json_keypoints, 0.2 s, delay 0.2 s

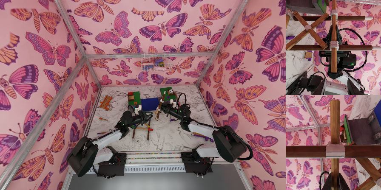R 326 -64 214, 61 79 -5, -12 3 -99, 11. L 236 15 231, 36 -93 -4, 10 -1 99, 33. Camera -121 73 886, 64 0 -77, -2 -100 -1
{"right": {"points": [252.9, -158.4, 220.7, 328.2, -64.1, 229.7, 324.6, -63.3, 199.2]}, "left": {"points": [192.9, 126.6, 236.5, 238.3, 14.4, 257.5, 233.1, 14.9, 205.1]}}

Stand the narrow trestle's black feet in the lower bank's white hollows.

{"right": {"points": [253.2, -158.2, 221.2, 327.8, -63.7, 224.6, 325.4, -63.2, 204.8]}, "left": {"points": [192.4, 127.3, 233.0, 238.4, 14.8, 252.1, 231.9, 16.0, 198.5]}}
